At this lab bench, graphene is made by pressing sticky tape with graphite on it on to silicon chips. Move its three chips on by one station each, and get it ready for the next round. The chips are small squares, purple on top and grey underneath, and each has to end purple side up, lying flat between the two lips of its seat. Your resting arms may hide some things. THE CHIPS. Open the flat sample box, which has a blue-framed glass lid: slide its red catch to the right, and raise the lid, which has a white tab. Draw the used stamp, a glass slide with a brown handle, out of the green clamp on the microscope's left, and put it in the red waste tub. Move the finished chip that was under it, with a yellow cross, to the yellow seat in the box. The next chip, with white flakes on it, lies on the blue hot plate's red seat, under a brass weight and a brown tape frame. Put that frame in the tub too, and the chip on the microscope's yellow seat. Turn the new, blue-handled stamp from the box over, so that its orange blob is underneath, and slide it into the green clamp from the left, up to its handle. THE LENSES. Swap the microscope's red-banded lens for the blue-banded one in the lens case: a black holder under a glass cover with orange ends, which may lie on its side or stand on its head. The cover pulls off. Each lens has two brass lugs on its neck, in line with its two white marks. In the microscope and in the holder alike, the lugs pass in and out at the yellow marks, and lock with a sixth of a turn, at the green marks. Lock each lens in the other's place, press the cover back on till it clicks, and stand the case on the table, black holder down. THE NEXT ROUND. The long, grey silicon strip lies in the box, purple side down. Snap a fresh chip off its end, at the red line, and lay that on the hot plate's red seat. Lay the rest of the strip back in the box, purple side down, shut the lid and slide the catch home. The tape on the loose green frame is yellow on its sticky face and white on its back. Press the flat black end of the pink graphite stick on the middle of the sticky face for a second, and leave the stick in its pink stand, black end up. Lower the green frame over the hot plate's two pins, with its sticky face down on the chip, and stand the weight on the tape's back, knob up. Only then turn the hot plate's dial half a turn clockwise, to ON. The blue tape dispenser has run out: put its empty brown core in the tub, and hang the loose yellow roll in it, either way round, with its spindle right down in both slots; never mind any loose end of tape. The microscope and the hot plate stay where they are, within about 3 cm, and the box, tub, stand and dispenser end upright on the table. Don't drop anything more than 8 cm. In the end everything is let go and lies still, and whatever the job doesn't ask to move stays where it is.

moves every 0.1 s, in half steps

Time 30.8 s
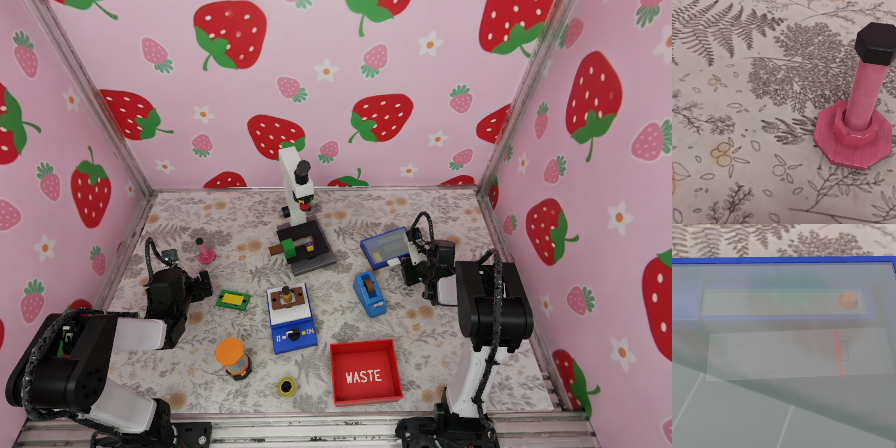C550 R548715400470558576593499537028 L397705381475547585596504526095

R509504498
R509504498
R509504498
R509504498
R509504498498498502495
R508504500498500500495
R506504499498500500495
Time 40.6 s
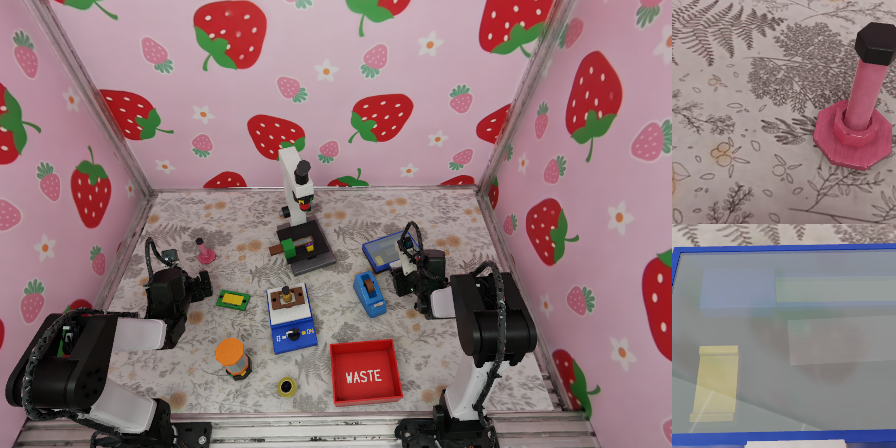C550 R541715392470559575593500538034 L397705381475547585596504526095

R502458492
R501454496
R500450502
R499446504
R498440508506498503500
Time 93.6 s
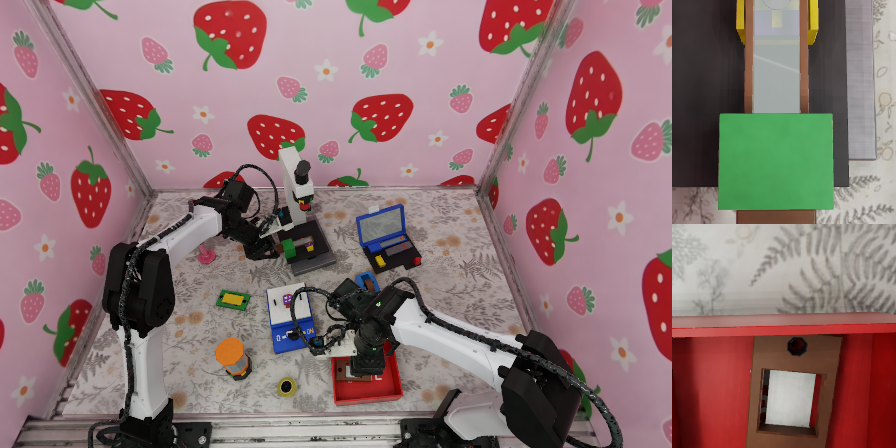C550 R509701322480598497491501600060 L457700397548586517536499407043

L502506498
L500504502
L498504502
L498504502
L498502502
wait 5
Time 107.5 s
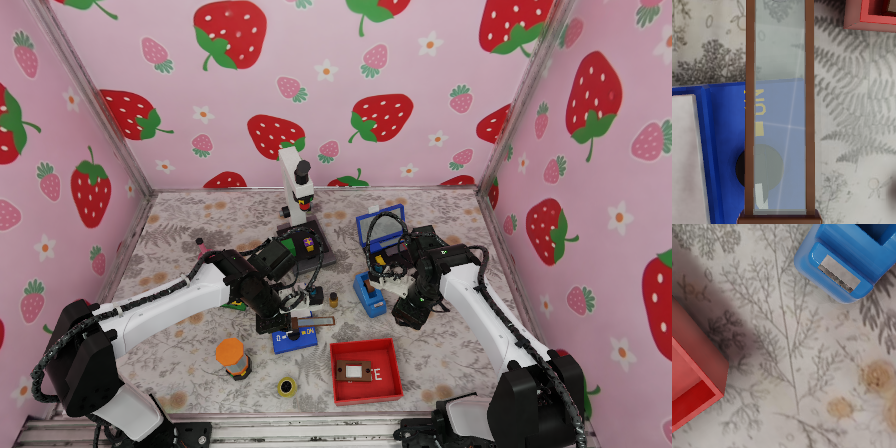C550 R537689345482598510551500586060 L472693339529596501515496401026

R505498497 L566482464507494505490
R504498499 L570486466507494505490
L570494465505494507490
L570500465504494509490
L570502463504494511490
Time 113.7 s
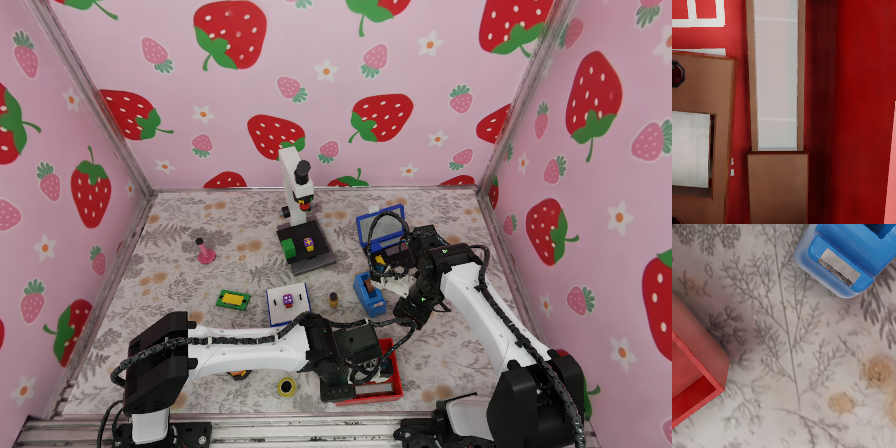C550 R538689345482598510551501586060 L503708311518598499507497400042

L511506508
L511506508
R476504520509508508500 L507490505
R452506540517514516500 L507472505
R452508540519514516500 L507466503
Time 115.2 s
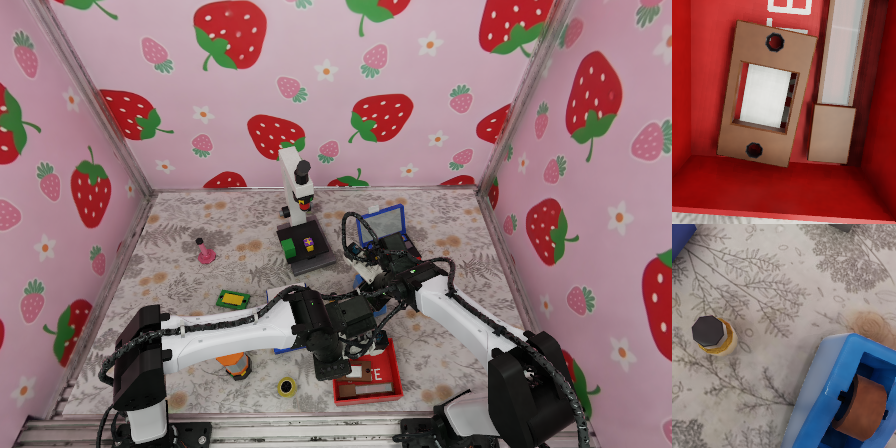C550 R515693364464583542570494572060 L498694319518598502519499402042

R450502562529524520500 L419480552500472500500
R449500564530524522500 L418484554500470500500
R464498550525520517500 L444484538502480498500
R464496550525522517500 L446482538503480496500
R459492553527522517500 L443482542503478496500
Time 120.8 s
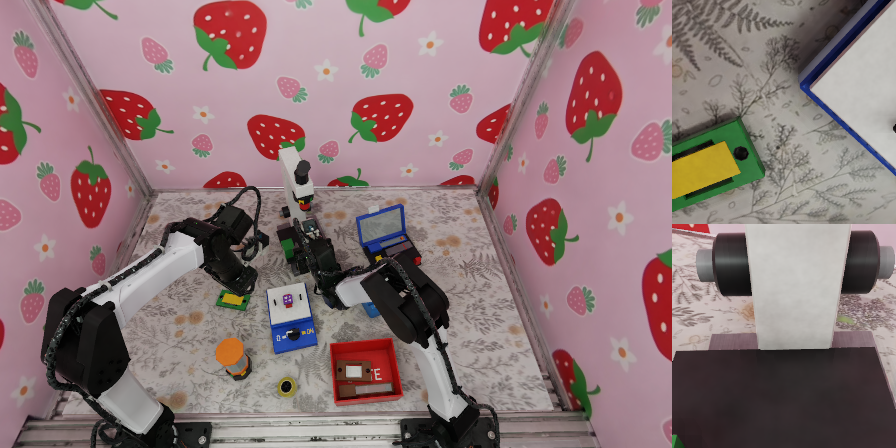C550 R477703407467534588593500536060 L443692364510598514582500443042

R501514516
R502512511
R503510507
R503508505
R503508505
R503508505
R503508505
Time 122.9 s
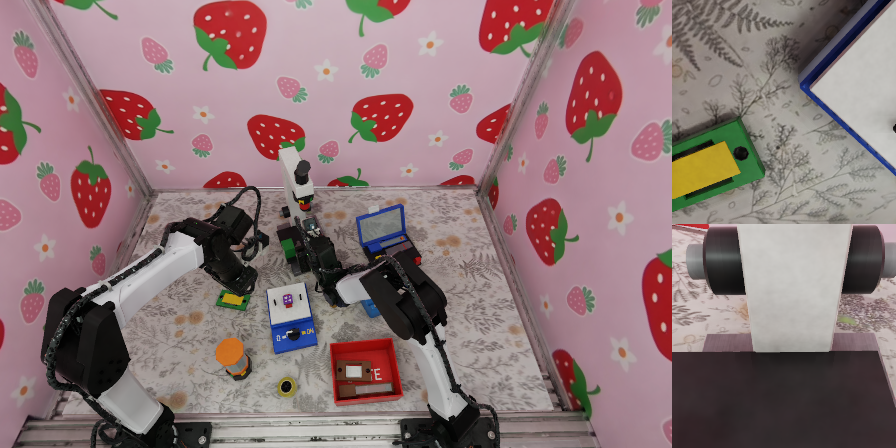C550 R477704408465535587593500537049 L443692364510598514582500443042

R502500500500500500490
R502500500500500500490
R500500498500500500490
R500500498500502500490
R500500498500500500490
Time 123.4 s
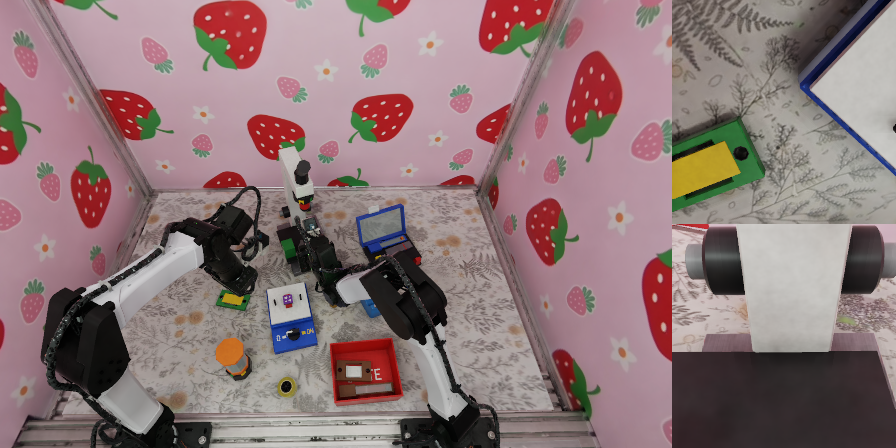C550 R477704409465535587593500537030 L443692364510598514582500443042

R500500498500500500490
R500500498500500500490
R500500498500500500490
R500500498500500500490
R500500498500500500495
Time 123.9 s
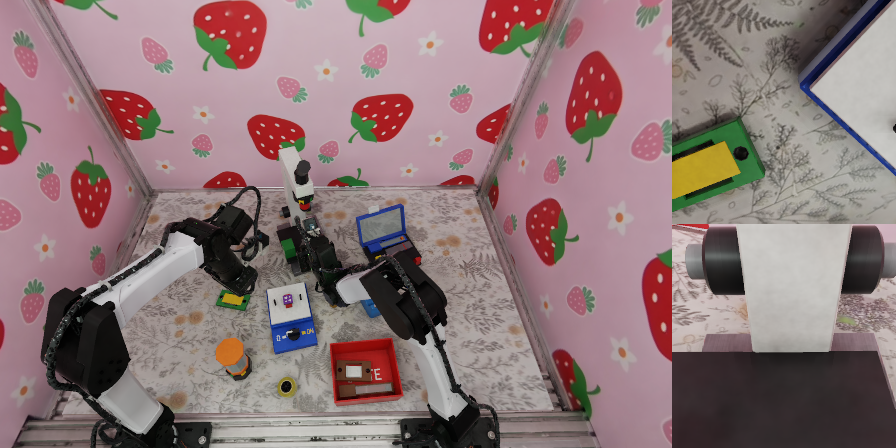C550 R477704409465535587593500537023 L443692364510598514582500443042

R500500498500500500495
R500500498500502500495
R500500498500502500505
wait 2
R500496502
R499494504
R499490504
R499484504
R498480502
R494476497500500500500
R496476497
R498476498
R500476500
R498476500
R498476500
R498476500
R498476500
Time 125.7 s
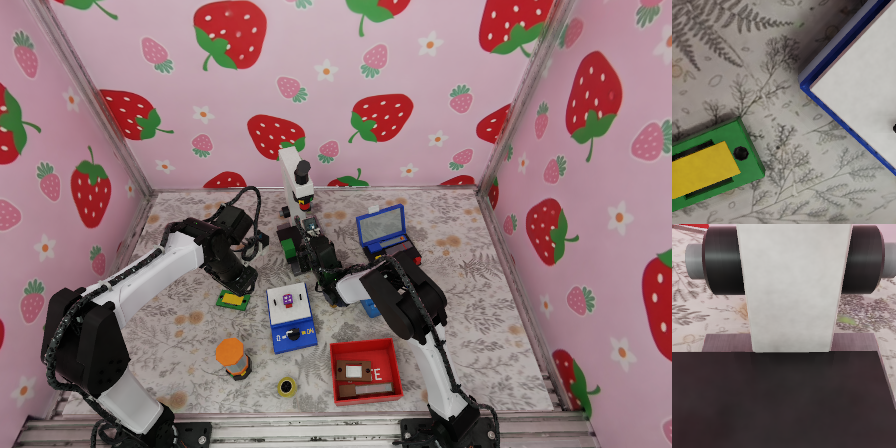C550 R477704409465535587593500537023 L443692364510598514582500443042

R500476500
R500476500
R500478502
R500478502
R500478502
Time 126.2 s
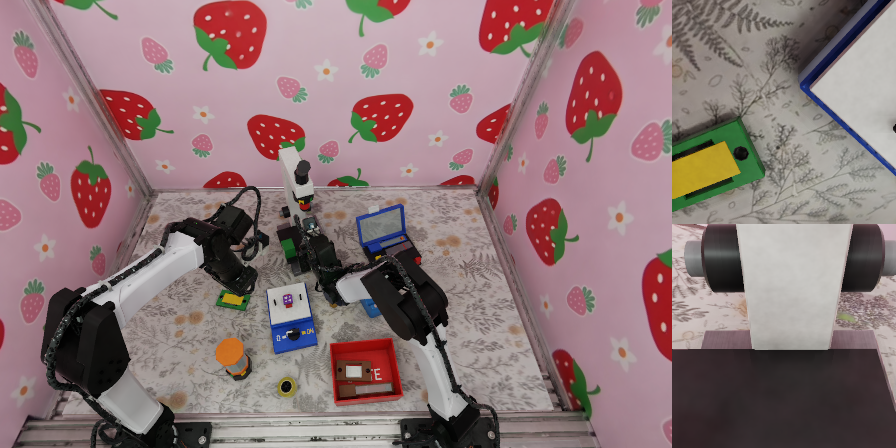C550 R477704408466537586593499537023 L443692364510598514582500443042

R500478502
R500478502
R500478502
R500478502
R500480502
R500490502
hold
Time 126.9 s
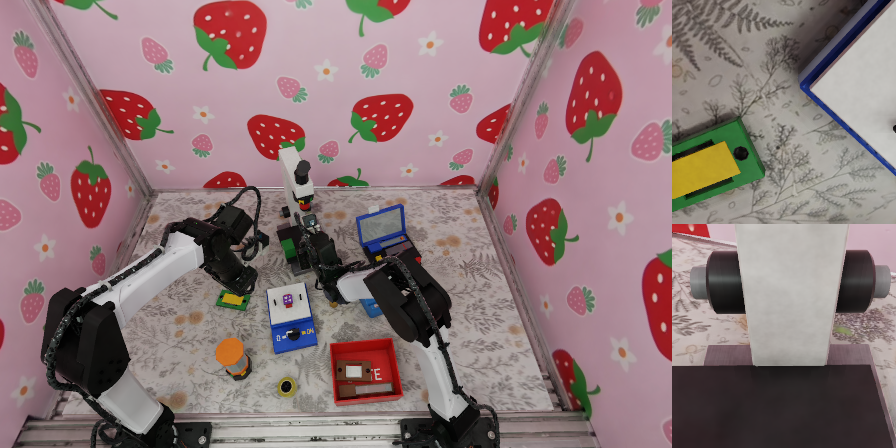C550 R477701409465535587593500537023 L443692364510598514582500443042

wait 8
R484498489500496500500
R468492478500492500500
R463474469504490503500
R464458463505488505500
R508454467505492505500
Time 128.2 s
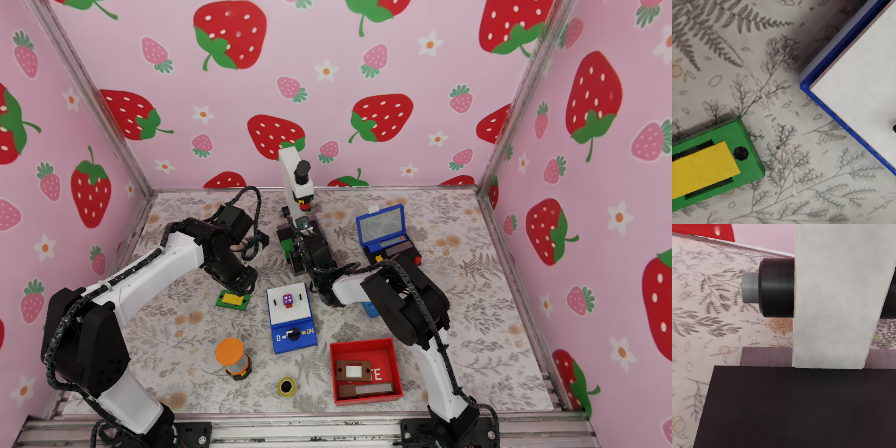C550 R472698405462533586591500541023 L443692364510598514582500443042

R552456473
R576472474
R587480482500498500500
R589484482
R579484479
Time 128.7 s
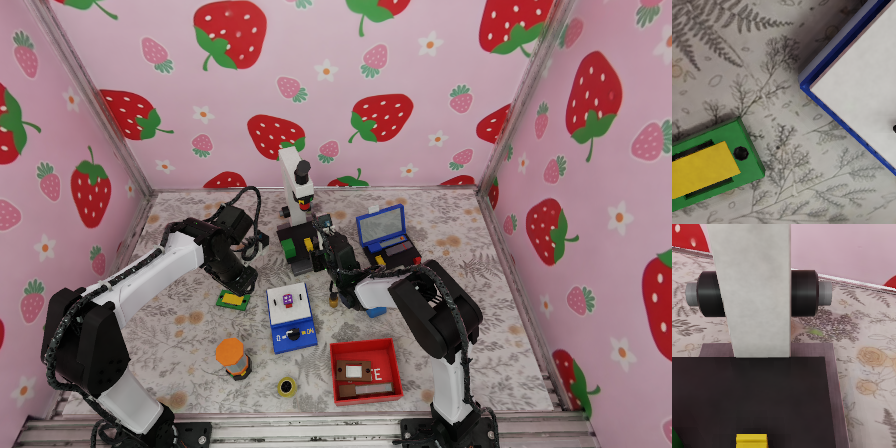C550 R488692402464533587592501538023 L443692364510598514582500443042

R576488474500492498500
R576494474500492498500
R570500475500492498500
R570510475500492498500
R570518473500492498500
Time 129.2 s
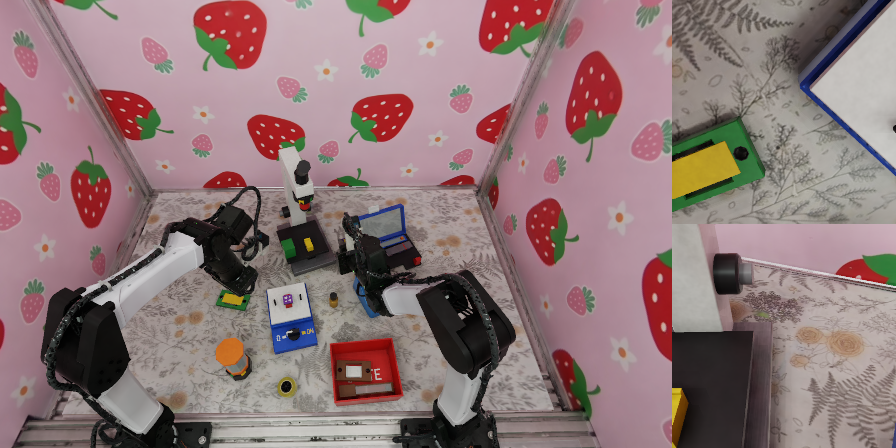C550 R505691399465534587593500537023 L443692364510598514582500443042

R566520474500492500500
R564524474500492500500
R562526475502490500500
R560528475504490501500
R560532475504490501500
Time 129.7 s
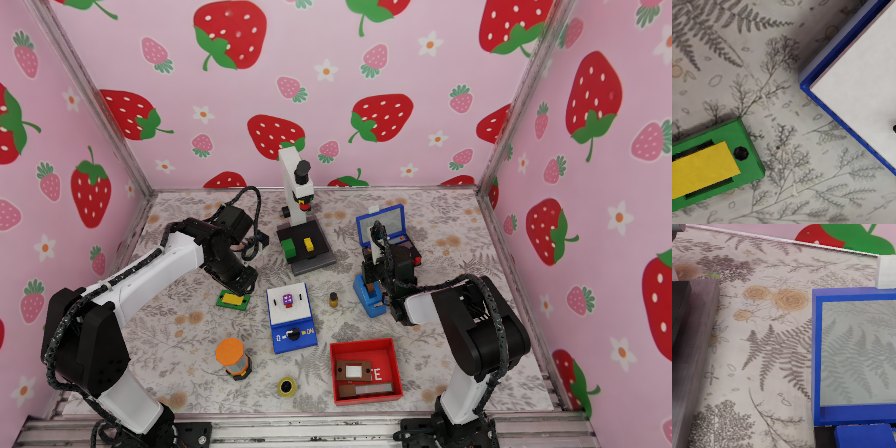C550 R521698395467536587593501535023 L443692364510598514582500443042

R558532474504488501500
R552534475504488499500
R533530478502488498500
R523534478500488498500
R518534479500488500500
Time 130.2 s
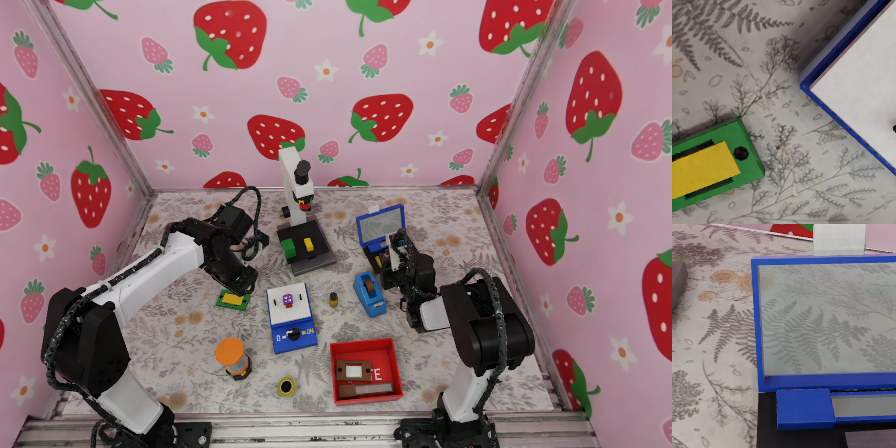C550 R531700394466534588593500536023 L443692364510598514582500443042

R523538478498490500500
R521536477498492500500
R514532478498490500500
R510528480498490500500
R510528481496492499500
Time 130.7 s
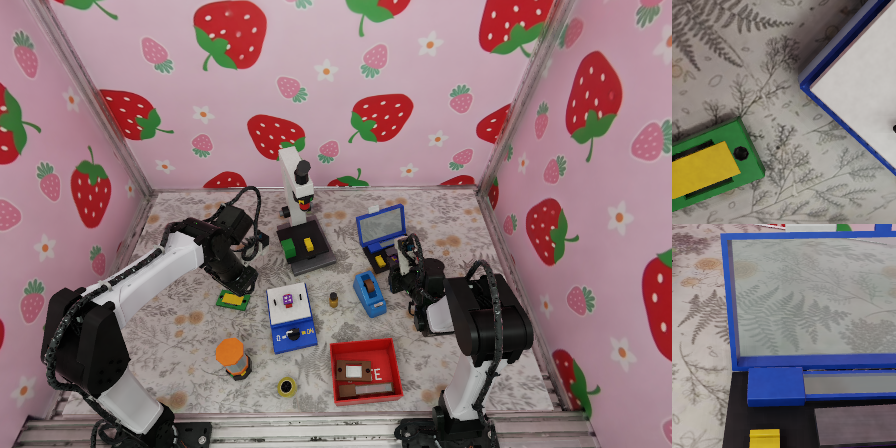C550 R537704393466533588593500537023 L443692364510598515582500443042

R508530479496492499500
R508532479496492499500
R508534477494492499500
R502528478494494499500
R498522479496494499500
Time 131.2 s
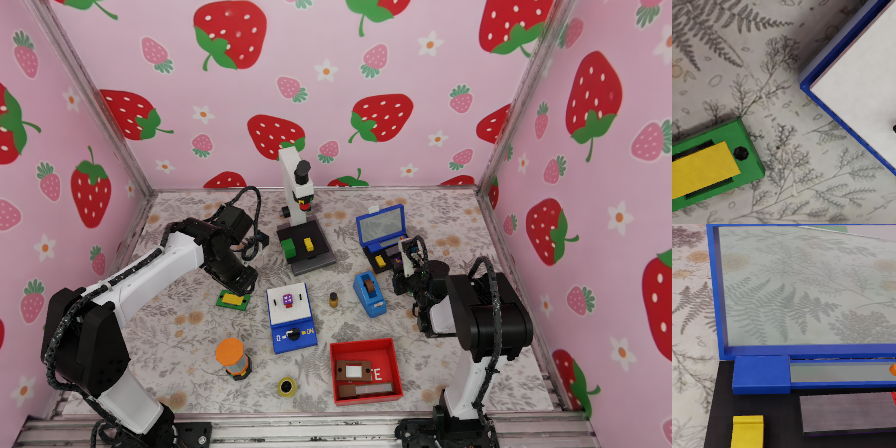C550 R539705393465533588593499537023 L443692364510598515582500443042

R496522481496494499500
R496522481496494501500
R496522481494494501500
R496526481494494501500
R496526481494494501500
R496526481494494501500
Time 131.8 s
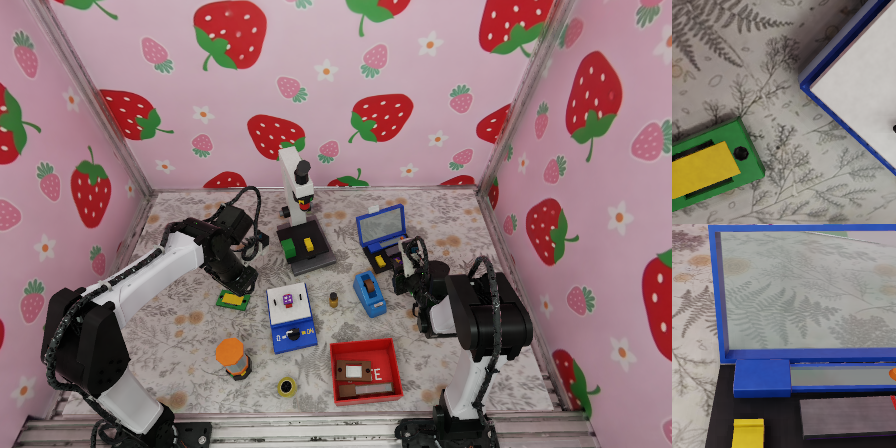C550 R539705393465532588593499537023 L443692364510598515582500443042

R496526481492494500500
R496526481492494500500
R496526481492494500500
R496526481492494500500
R496526481492494500500
R496526481492494500500
R497524483494494499500
R498518487
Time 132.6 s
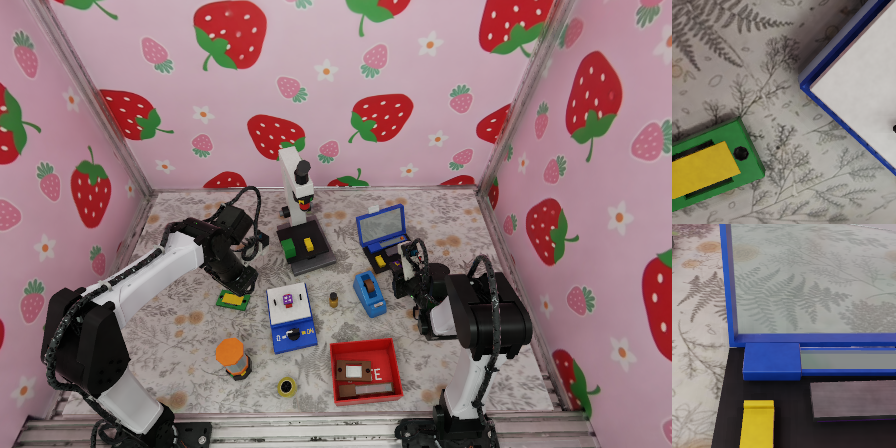C550 R538707391463535586592500539023 L443692364510598515582500443042

R499508494
hold
hold
hold
R487506514
R472512529
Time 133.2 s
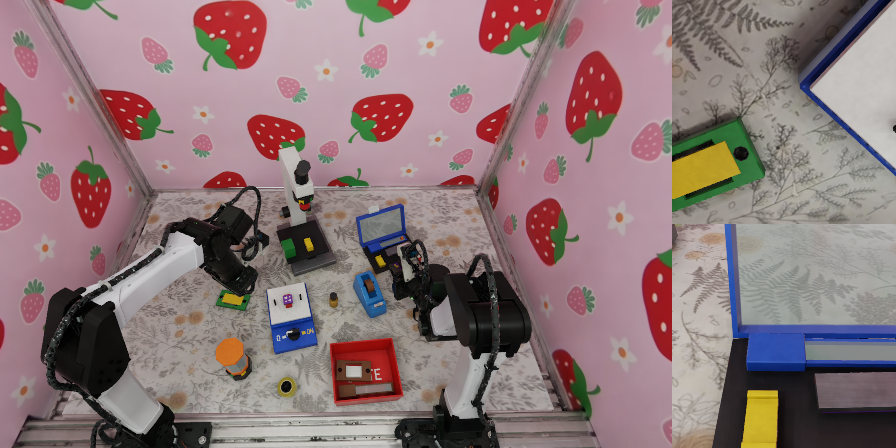C550 R538708390463535586592500540023 L443692364510598515582500443042

R461516543
R460504551
R471494545506502501500
R480494539506506503500
R483498533504506503500
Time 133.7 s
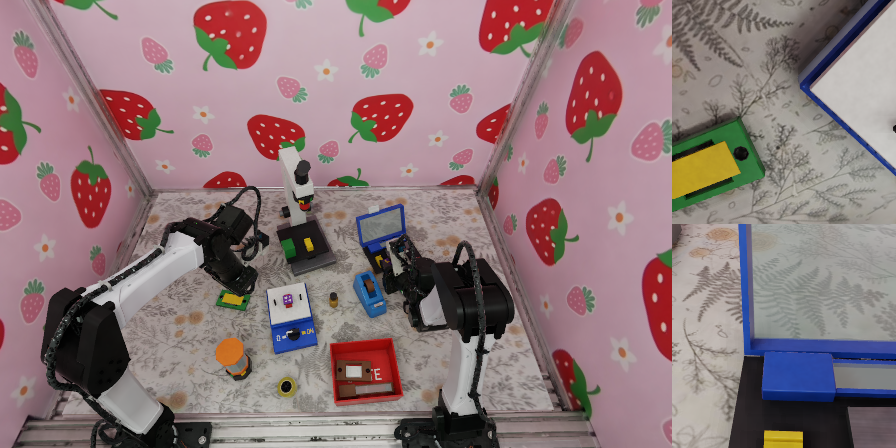C550 R532713397461536584591500542023 L443692364510598515582500443042

R482502529504504503500
R485498528
R490496522504504503500
R492498519502506502500
R493500517504506503500
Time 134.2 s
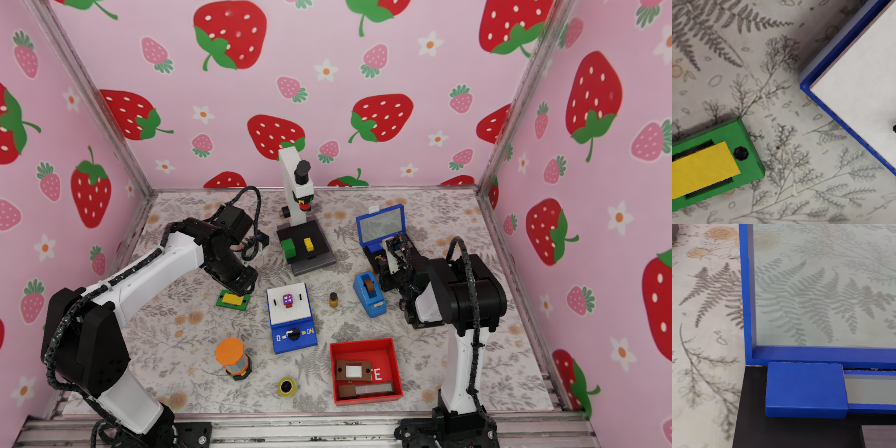C550 R530714399461537584591500542023 L443692364510598515582500443042

R493504517
R493508515
R493502513
R494502509
R497504507
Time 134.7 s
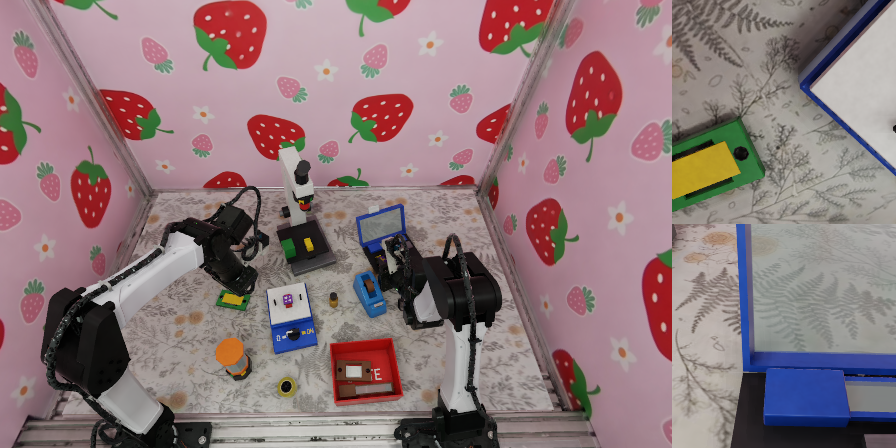C550 R530715401461534585591500542023 L443692364510598515582500443042

R497504507
R497504507
R497504507
R497504507
R497504506
R497504504
hold
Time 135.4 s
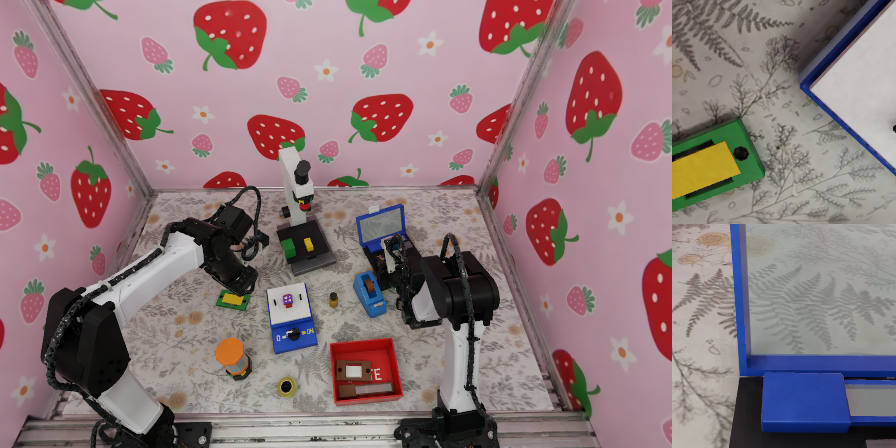C550 R530716401462534586592500540023 L443692364510598515582500443042

hold
hold
hold
hold
hold
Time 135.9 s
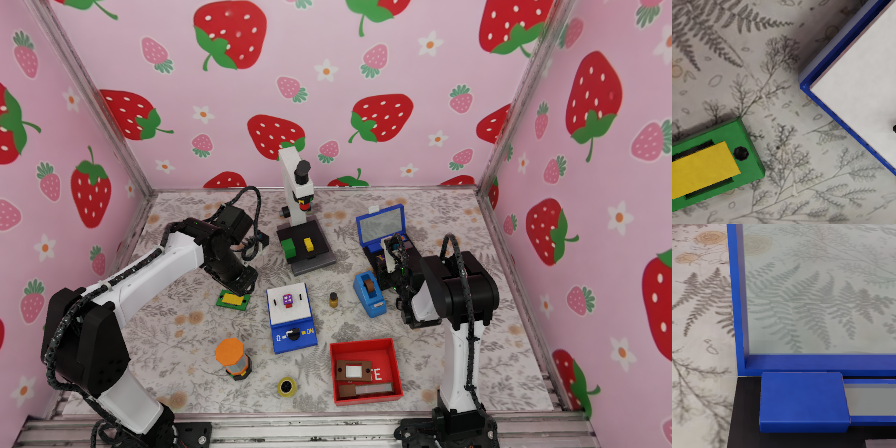C550 R530716402463535586592500540023 L443692364510598515582500443042

R498498500500498500519
R498498500500498500519
R498498500500498500512
hold
hold
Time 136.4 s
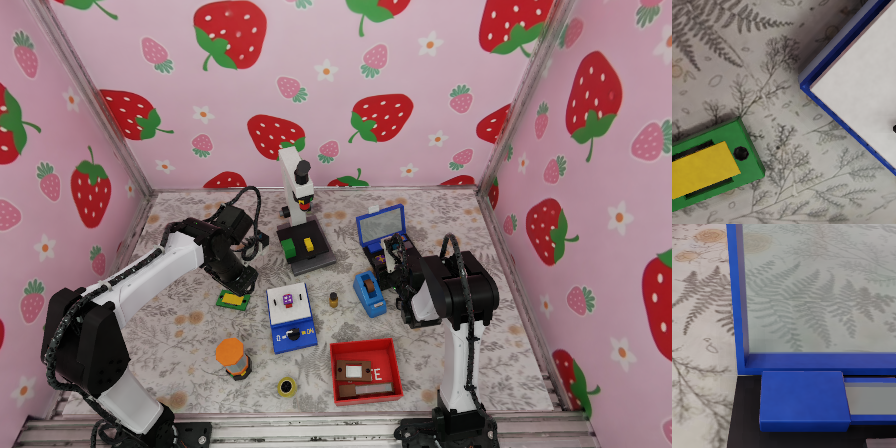C550 R530716402463535586592500540041 L443692364510598515582500443042

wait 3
R507478495
R514460490
R525456474
R530460461
R537484454
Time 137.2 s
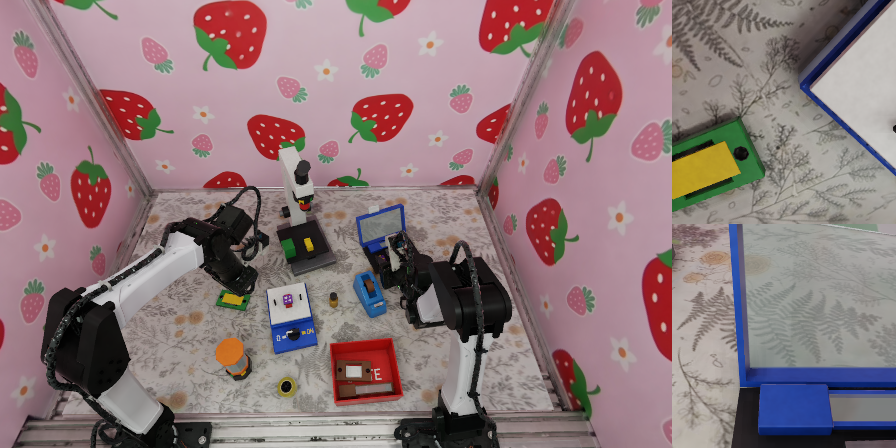C550 R532710399463534586592500540041 L443692364510598515582500443042

R525498466
R518496471
R515490474
R520488471
R519488475
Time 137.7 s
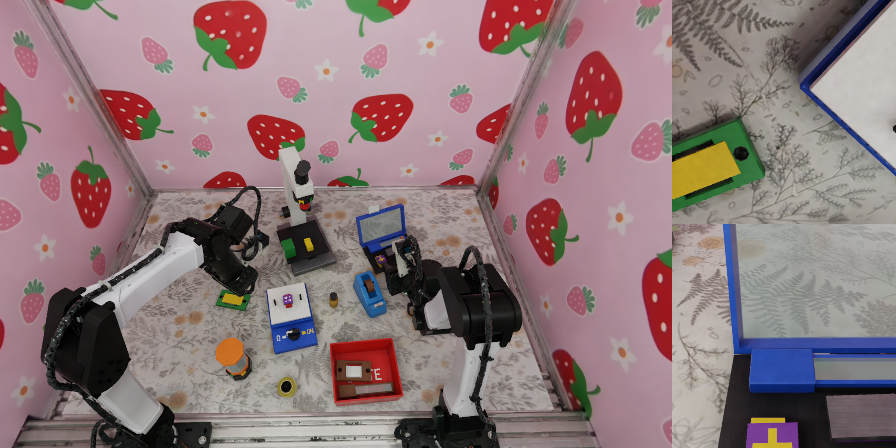C550 R536709394463535586592501540041 L443692364510598515582500443042

R517490477
R514492478
R515492476
R514492478
R509492483
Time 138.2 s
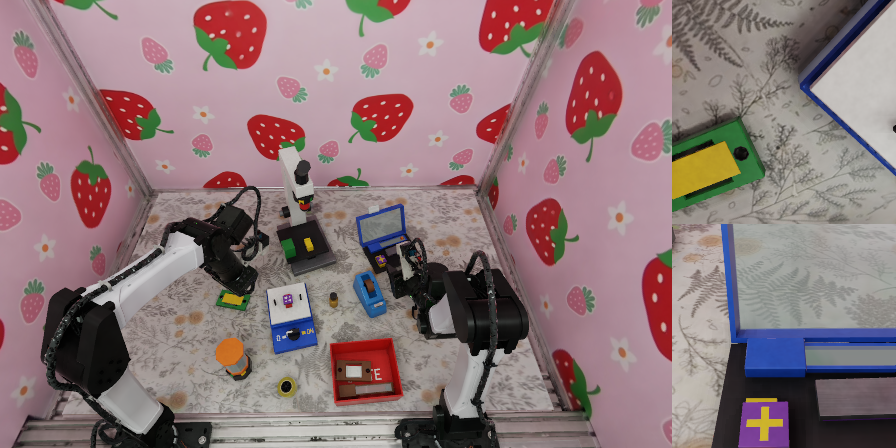C550 R538708392462535586592501540041 L443692364510598515582500443042

R507494487
R504498489
R506498489
R506498489
R506498489
R506498491
R506496491
R506496491
R506496491
R506496491
R506496491
R505496493
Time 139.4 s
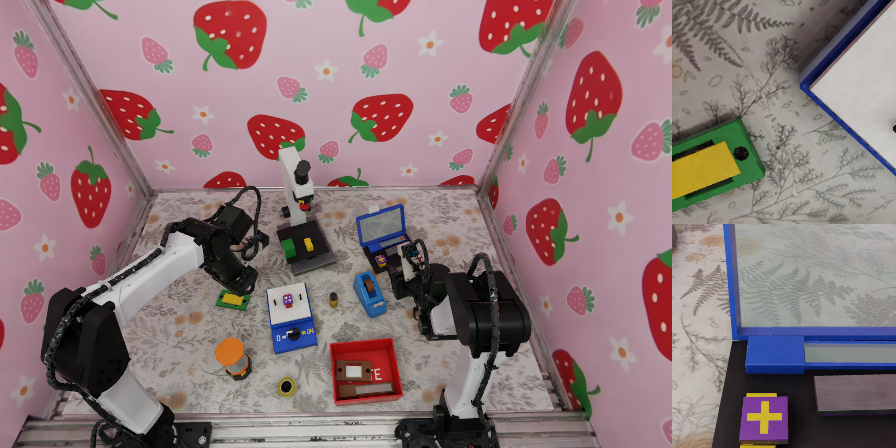C550 R538708391462535586592501540041 L443692364510598515582500443042

R503498494
R501500496
R501500496
hold
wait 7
R479472470500504500500
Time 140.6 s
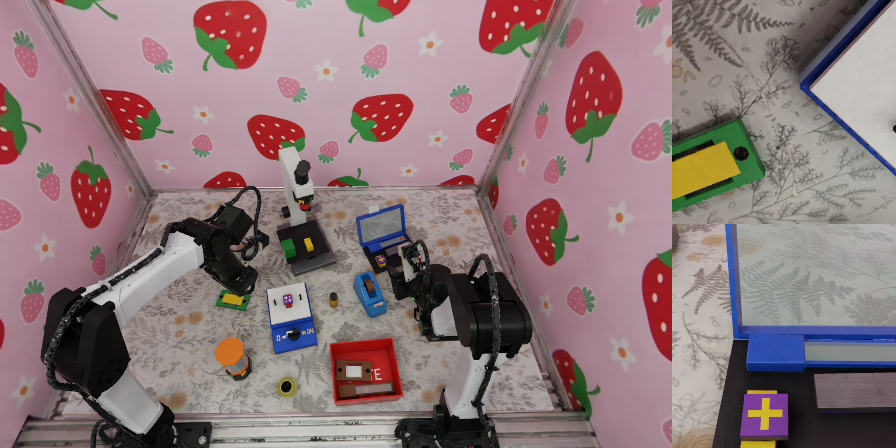C550 R539708390462535586591500540041 L443692364510598515582500443042

R459444439500508500500
R442424418500512500500
R439426417498516502500
R452464432490522500500
R462500442482526499500
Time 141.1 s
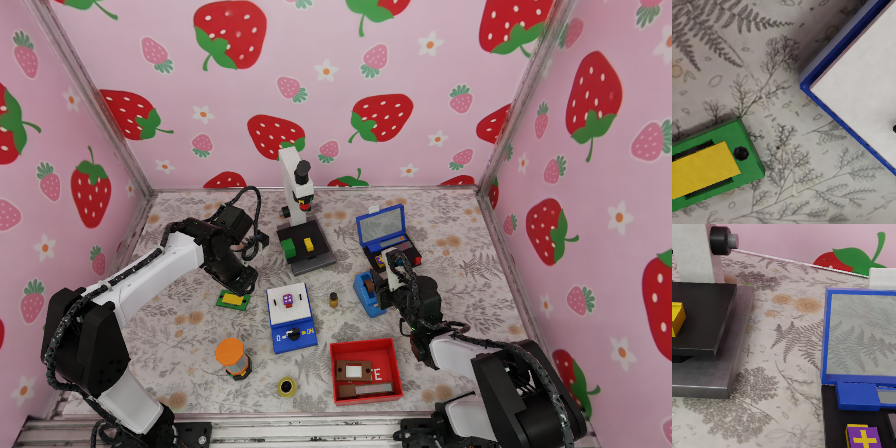C550 R523688374460527588591498542041 L443692364510598515582500443042

R472526456478526496500
R469534461480526496500
R459526468488526498500
R452518473494524499500
R447512482498524500500
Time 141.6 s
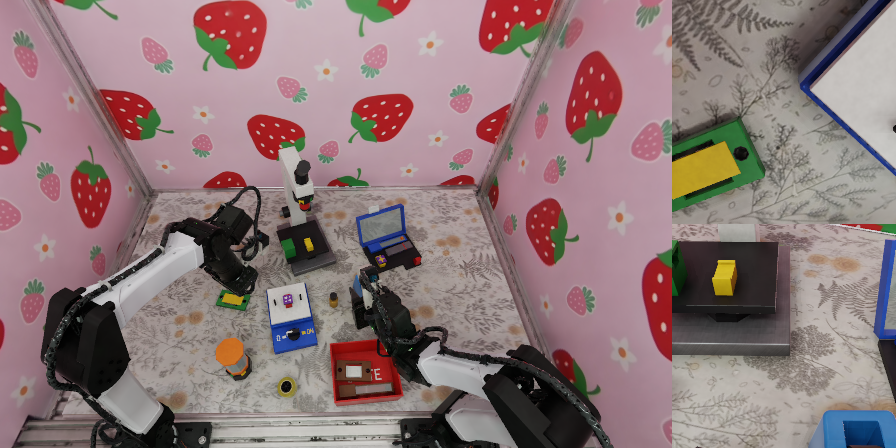C550 R511693364465536586592498538041 L443692364510598515582500443042

R443504489500524502500
R434498492503524505500
R460494498503522505500
R458496496503522505500
R451496493505520505500
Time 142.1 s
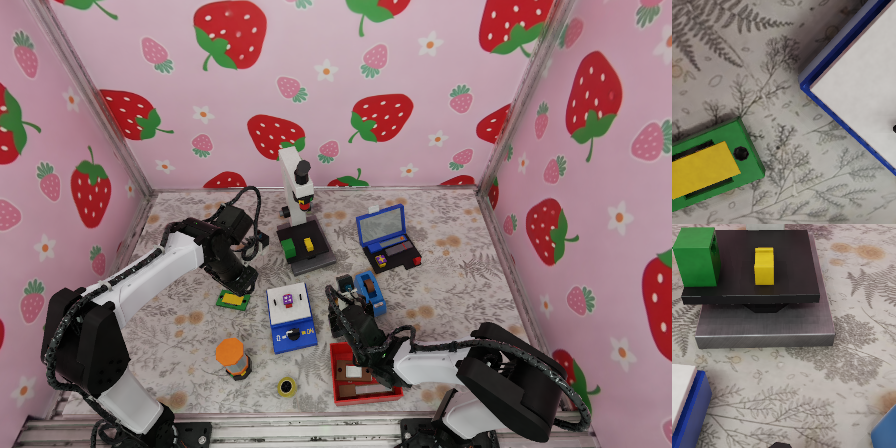C550 R499695360470537588594498533041 L443692364510598515582500443042

R430502484503518505500
R449502488503516505500
R453502489503518505500
R447504488504518503500
R434510481504516501500
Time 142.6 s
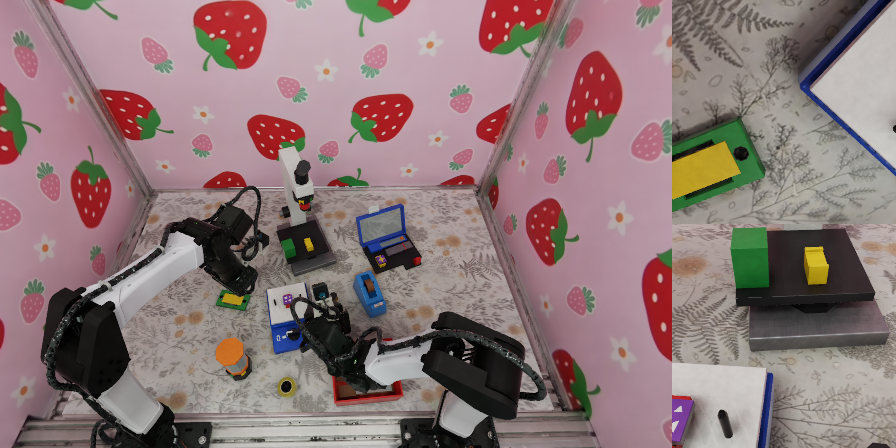C550 R485697356472536589595499531041 L443692364510598515582500443042

R448508484502514500500
R463508489502516500500
R471506492504516501500
R467508490504512501500
R472510488502510498500
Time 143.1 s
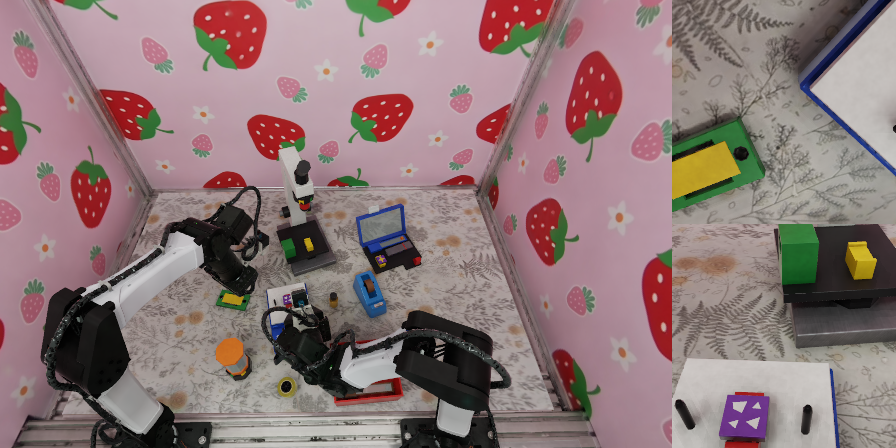C550 R476698353474536589596499529041 L443692364510598515582500443042

R477508492502510498500
R479506494502510498500
R481506492504510499500
R483508493504510499500
R483508493504510499500
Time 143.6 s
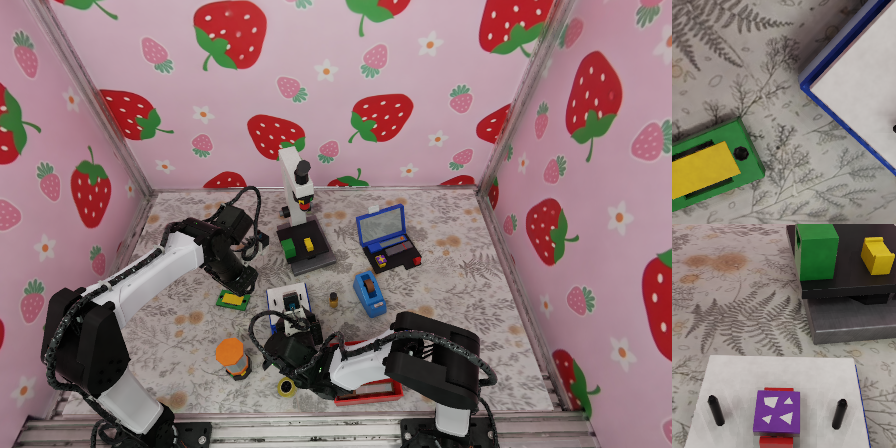C550 R472698351475536590596499527041 L443692364510598515582500443042

R483506495502510498500
R489504496502508498500
R494504497504508499500
R498506498504508499500
R498506498504508499500
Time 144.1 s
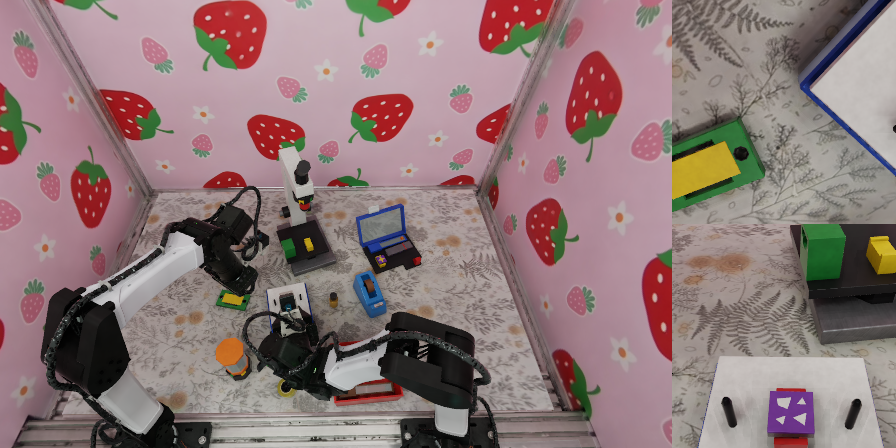C550 R470698351476536590596500526041 L443692364510598515582500443042

R498506498504506499500
R498506498504506499500
R498506498504506499500
R498506498504506499500
R498506498504506499500
R498506498504506499500
R496504497502506498500
R496496501
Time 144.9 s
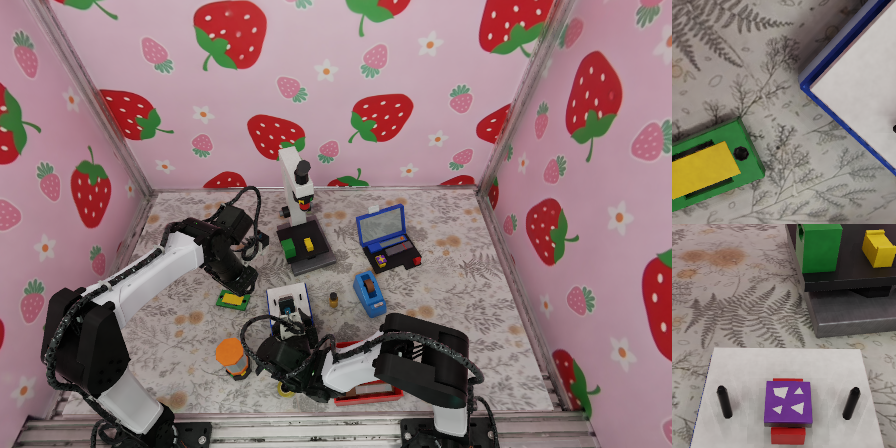C550 R470700350478536591597498525041 L443692364510598515582500443042

R498492502
hold
hold
hold
hold
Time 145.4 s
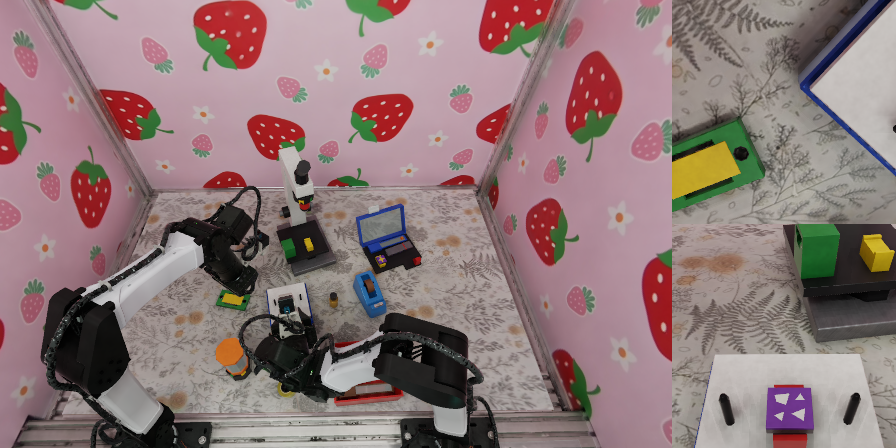C550 R470699351479535591597499523041 L443692364510598515582500443042

hold
hold
hold
hold
hold
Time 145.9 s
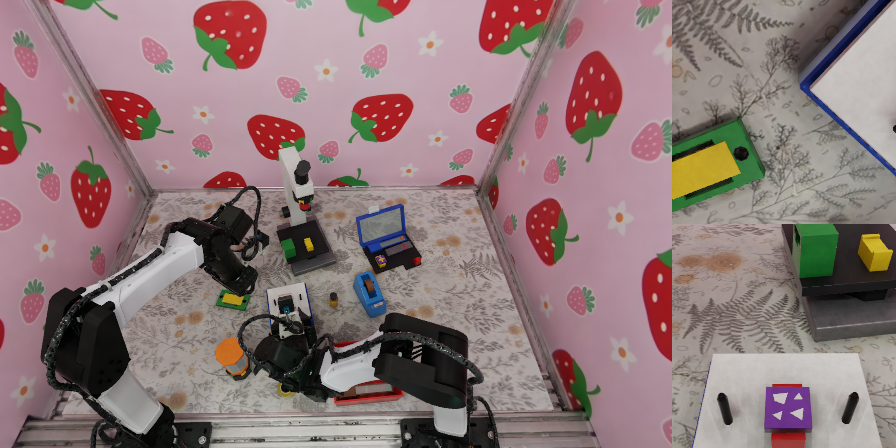C550 R470699351479535591597498523041 L443692364510598515582500443042

R492506529
R488510553502500502500
R486512550
R487512555
R481508545
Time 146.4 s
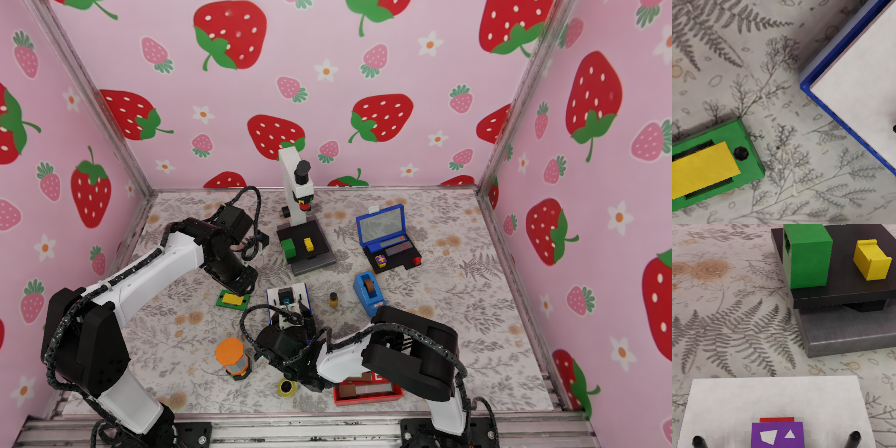C550 R470701358481535592598498521041 L443692364510598515582500443042

R475508544499494504500
R480508541499494504500
R485508526498494502500
R488512518500494502500
R489514516500494502500
